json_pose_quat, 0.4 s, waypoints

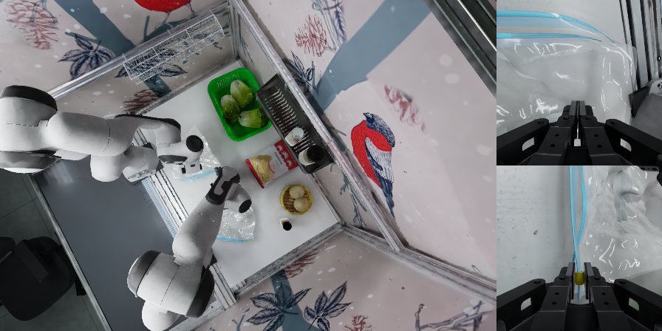R 321 36 62, -15 68 -72, 15 73 66, 10. L 196 159 91, -41 9 -91, -87 25 42, 1. Camera 430 -113 1177, 4 8 -100, 86 -51 0
{"right": {"position": [0.321, 0.036, 0.062], "rotation": [0.096, -0.043, -0.926, -0.363], "gripper": 0.010}, "left": {"position": [0.196, 0.159, 0.091], "rotation": [0.138, 0.591, -0.778, -0.164], "gripper": 0.001}}

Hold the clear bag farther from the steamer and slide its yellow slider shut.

{"right": {"position": [0.341, 0.081, 0.050], "rotation": [0.112, -0.049, -0.920, -0.372], "gripper": 0.000}, "left": {"position": [0.252, 0.208, 0.098], "rotation": [0.126, 0.592, -0.782, -0.149], "gripper": 0.000}}
